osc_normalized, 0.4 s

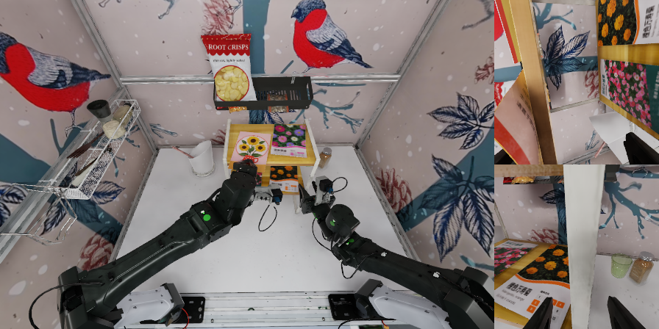R 338 -155 213, 97 22 -5, 22 -98 -2, 50. L 323 58 308, 91 -24 -33, -32 10 -94, 86. Camera -52 63 796, 65 0 -76, -1 -100 0

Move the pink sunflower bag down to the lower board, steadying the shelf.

[-0.002, 0.001, -0.002, 0.000, 0.000, 0.000, -0.10, -0.002, -0.004, 0.108, -0.036, -0.178, -0.008, -0.68]
